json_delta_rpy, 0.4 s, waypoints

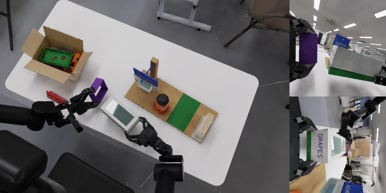R 393 -128 76, 17 95 -28, 98 -18 0, 81. L 435 80 102, 88 -48 0, -16 -29 -94, 81. Camera 188 -314 1340, 27 15 -95, 49 -87 0

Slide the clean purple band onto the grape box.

{"right": {"position": {"x": 0.8, "y": 1.6, "z": 3.1}, "rotation": {"roll": 0.3, "pitch": -0.4, "yaw": 0.2}, "grip": 0.38}, "left": {"position": {"x": -23.8, "y": 0.1, "z": -3.4}, "rotation": {"roll": 7.2, "pitch": -8.8, "yaw": -7.6}, "grip": 0.72}}
